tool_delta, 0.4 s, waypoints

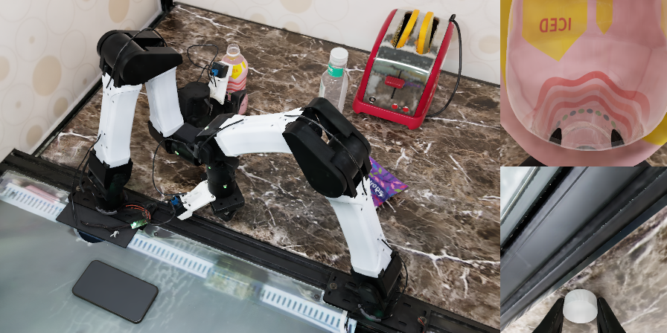R -59 914 596, 1 100 0, -38 1 93, 29. L -43 855 922, 51 16 85, 86 1 -52, 49. Camera 929, 0 79 62, 100 0 0

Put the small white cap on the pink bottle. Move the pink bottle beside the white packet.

R497501480499501499496 L510505494498500502459
